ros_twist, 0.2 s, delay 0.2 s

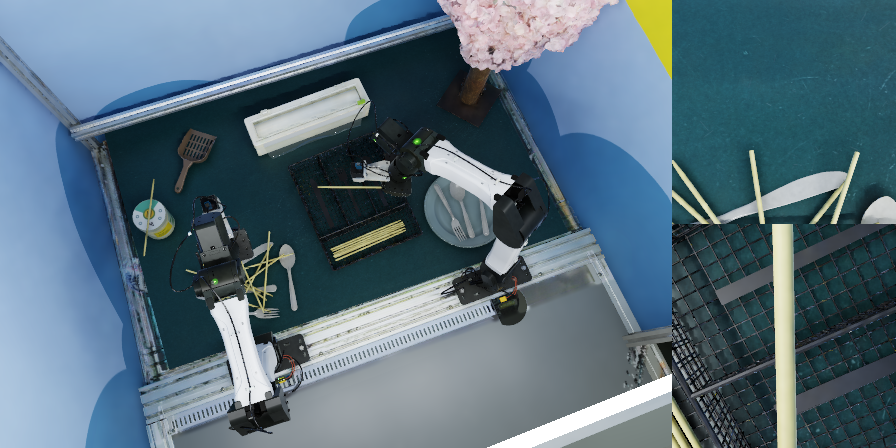R 298 -113 119, 7 25 -97, 93 -36 -3, 4. L 260 287 251, 59 -6 -81, -5 -100 4, 20. Camera -124 168 1364, 28 -10 -95, -33 -94 0

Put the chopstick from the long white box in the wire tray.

right_twist: {linear: {x: -0.059, y: -0.012, z: -0.172}, angular: {x: 0.01, y: 0.02, z: 0.08}}
right_gripper: {position: 0.000}
left_twist: {linear: {x: 0.004, y: -0.001, z: -0.001}, angular: {x: 0.00, y: 0.00, z: -0.01}}
left_gripper: {position: 0.017}
